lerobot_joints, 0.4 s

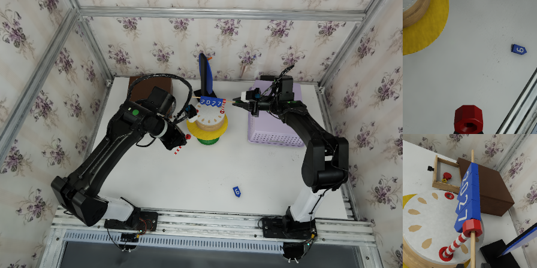R joints 8 107 80 -11 -64 -61, 426 -84 233, 21 94 -26, 90 -8 43, 11. L joints -28 80 86 -74 22 17, 232 105 255, 13 -49 -86, -78 -58 21, 7. Camera -140 16 950, 50 3 -86, 5 -100 -1
{"right_j1.pos": 8.1, "right_j2.pos": 107.1, "right_j3.pos": 80.0, "right_j4.pos": -11.4, "right_j5.pos": -64.4, "right_j6.pos": -61.1, "right_grip.pos": 12, "left_j1.pos": -28.1, "left_j2.pos": 80.4, "left_j3.pos": 86.5, "left_j4.pos": -74.0, "left_j5.pos": 22.0, "left_j6.pos": 17.3, "left_grip.pos": 8}

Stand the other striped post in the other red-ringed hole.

{"right_j1.pos": 8.4, "right_j2.pos": 106.5, "right_j3.pos": 82.0, "right_j4.pos": -14.6, "right_j5.pos": -64.3, "right_j6.pos": -62.9, "right_grip.pos": 0, "left_j1.pos": 1.9, "left_j2.pos": 94.5, "left_j3.pos": 92.4, "left_j4.pos": -72.9, "left_j5.pos": 68.4, "left_j6.pos": 73.6, "left_grip.pos": 0}
